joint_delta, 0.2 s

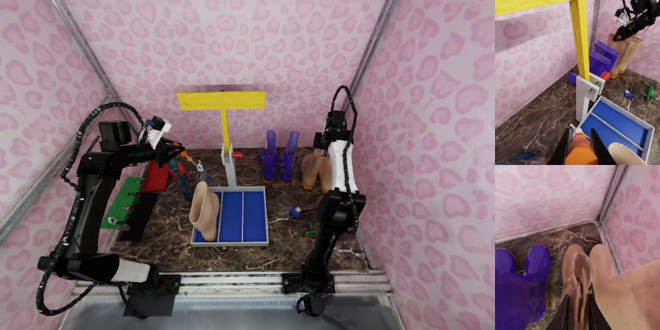R joints -11 115 123 -56 3 2, 517 -420 263, 64 -17 -75, -26 -97 0, 19. L joints -4 83 105 -54 43 23, 352 159 420, 55 -74 -39, -80 -60 2, 20. Camera -112 -82 889, 63 1 -78, -1 -100 -2

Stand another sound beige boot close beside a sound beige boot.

R500473430556499501481 L500500500500500500480
